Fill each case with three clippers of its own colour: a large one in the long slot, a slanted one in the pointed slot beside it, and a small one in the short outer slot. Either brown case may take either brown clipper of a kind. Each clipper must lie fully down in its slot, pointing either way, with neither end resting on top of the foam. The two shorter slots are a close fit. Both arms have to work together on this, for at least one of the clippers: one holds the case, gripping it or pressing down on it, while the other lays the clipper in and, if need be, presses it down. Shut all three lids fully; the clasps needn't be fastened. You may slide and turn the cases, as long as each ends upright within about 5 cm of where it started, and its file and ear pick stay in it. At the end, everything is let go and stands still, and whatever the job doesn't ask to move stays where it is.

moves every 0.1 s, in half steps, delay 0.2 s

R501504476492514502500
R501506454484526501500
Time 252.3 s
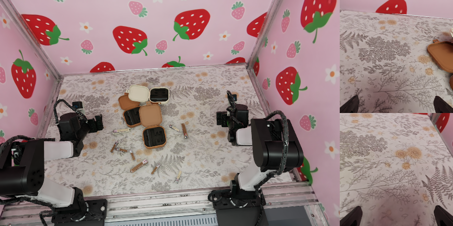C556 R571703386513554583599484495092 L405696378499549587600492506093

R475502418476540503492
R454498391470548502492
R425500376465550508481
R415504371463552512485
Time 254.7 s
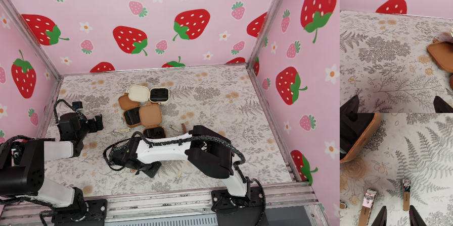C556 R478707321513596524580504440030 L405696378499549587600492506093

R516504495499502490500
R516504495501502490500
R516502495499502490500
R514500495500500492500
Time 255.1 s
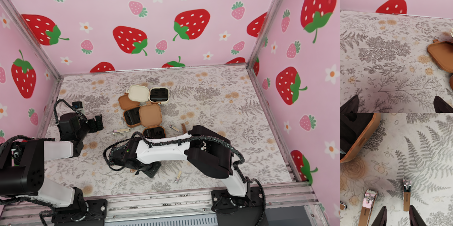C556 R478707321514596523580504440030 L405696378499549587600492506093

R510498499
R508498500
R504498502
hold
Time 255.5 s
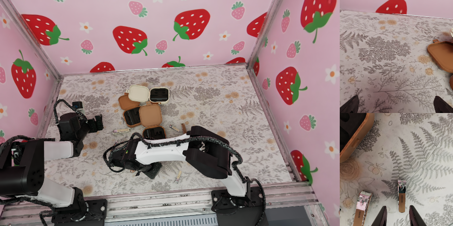C556 R480708320517596523579501439030 L405696378499549587600492506093

hold
hold
hold
hold
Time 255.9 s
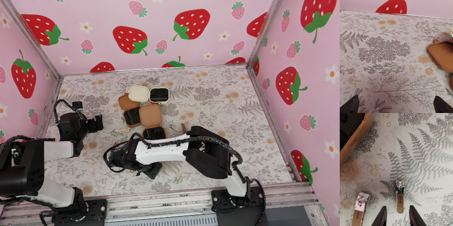C556 R480708320518596523580500439030 L405696378499549587600492506093

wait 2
R500510504
R502520506
R508528504500502500500
R516536505500502496500
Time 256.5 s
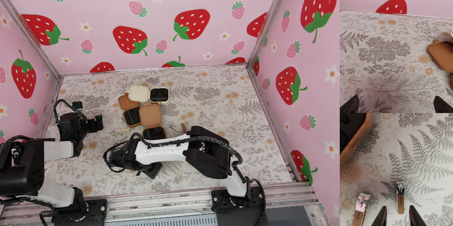C556 R480708321517596524580501439030 L405696378499549587600492506093

R516536503
R510530505
R506524504
R506518504
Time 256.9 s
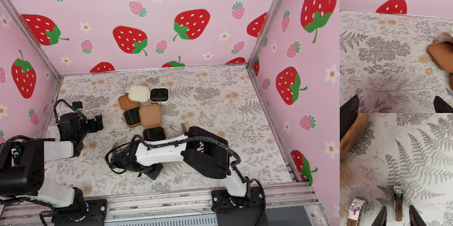C556 R481711321519595524580499440030 L405696378499549587600492506093

R506516504
R506514504
R506512504
R508512502
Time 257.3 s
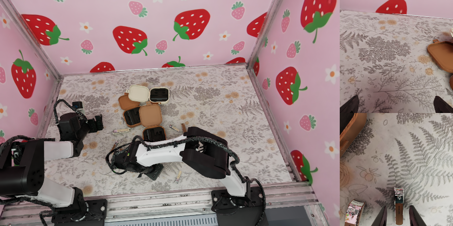C556 R481712321518595524580500440030 L405696378499549587600492506093

R508512502
R506510502
R504508502
R502504502
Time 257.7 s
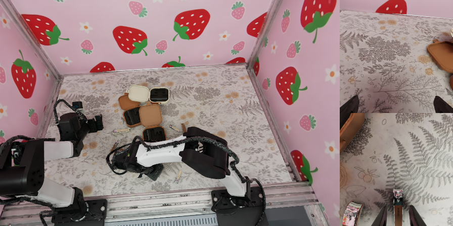C556 R482713321519595524580500440030 L405696378499549587600492506093

hold
hold
hold
hold
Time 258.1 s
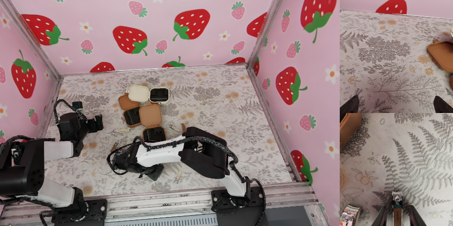C556 R482714321519595524579500439030 L405696378499549587600492506093

hold
R500500500500500500495
R500500500500500500495
R500500500500500500492
R500500500500500500492
R500500500500500500492
R500500500500500500492
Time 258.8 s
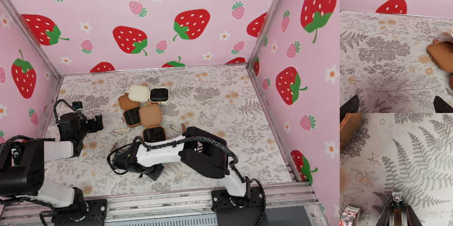C556 R482714321519595524579500439021 L405696378499549587600492506093

R502494500500500498493 L530492494502516500494
R506490498498500496494 L559484485504532502494
R508474500498496494495 L612480464508564502468
R510458503498494492495 L657476447512592503471
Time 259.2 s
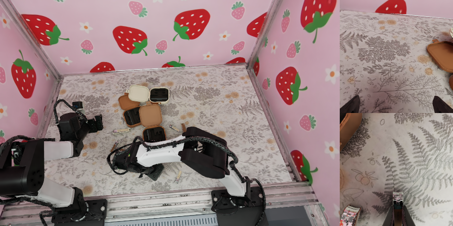C556 R482714321519595524579499439011 L406696378500549587600492504089

R497430526504478496495 L680480432518612503460
R485406549508462498506 L687484422520622503465
R479392595514432501500 L677492424522620501460
R473380629520406501500 L670492425524616499477
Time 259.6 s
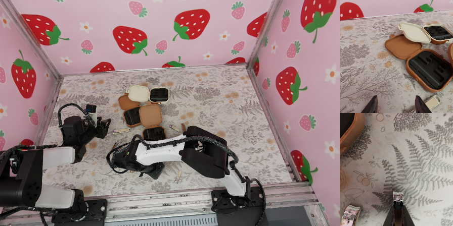C556 R483711322522595524582496443010 L426694371535545582593494464038

R471402661532392504500 L658516435516602497485
R460426678539384510500 L647526448512590497500
R493480658534406504500 L624528461512572495500
R522518635524428497500 L604530466514560493500
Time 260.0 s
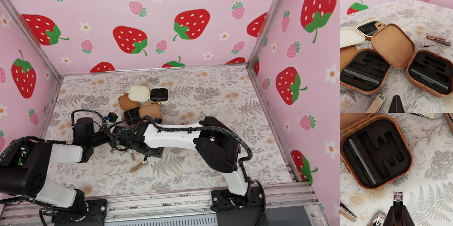C556 R482700338512593534596498470010 L448697361570542558565495424000

R509530597520448501500 L567518478514540493500
R482526573518456509500 L539508488514524493500
R455508548515468515500 L520490499514514493500
R447502525511476517500 L514486503512510495500
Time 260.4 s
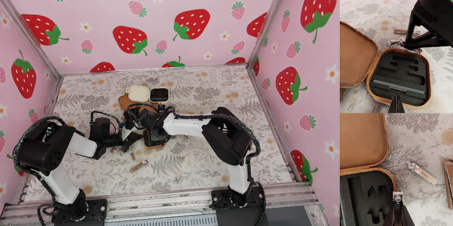C556 R492706361504590544600493505010 L466705355585541532537495407000

R455498514507484514500 L512488499508508494500
R465498508503488512500 L510492499504508496500
R472498504501492510500 L510494497502508496500
R474498503501494510500 L508496496502508496500
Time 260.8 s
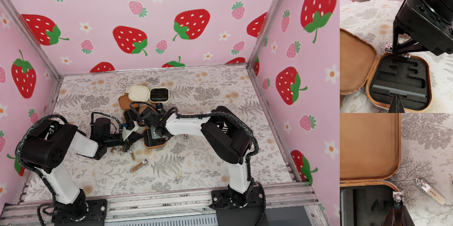C556 R489708365497588548599495514010 L467705356586538533536499407000

R476498503501494510500 L508498496502506498500
R476496503501494510500 L506498498
R480496503502496508500 L504498498
R486496501502496506500
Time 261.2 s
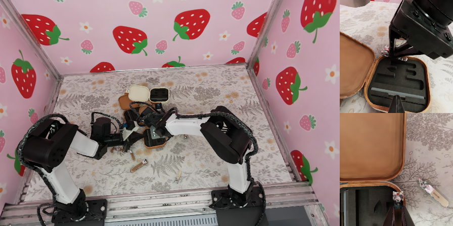C556 R488708365495587548599497516010 L467704355588537531533499406000

R490496499
R494498500
hold
hold
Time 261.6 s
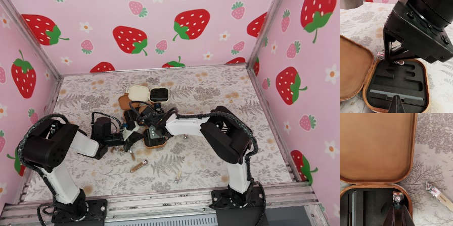C556 R486708366491587549598500518010 L468704355588536530532500405000

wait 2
L500502504502500500500
L502504506504500498500
L504512506
L508518506504500498500
L506522502502500500500
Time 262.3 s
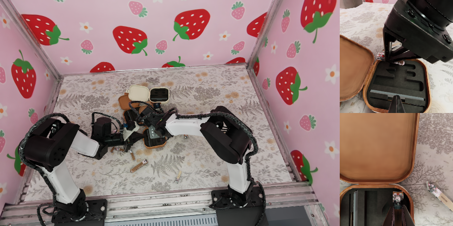C556 R486707366491587549598500518010 L468705355588536530532500405000

L502524500500500500500
L496520500
L490520497
L488522495
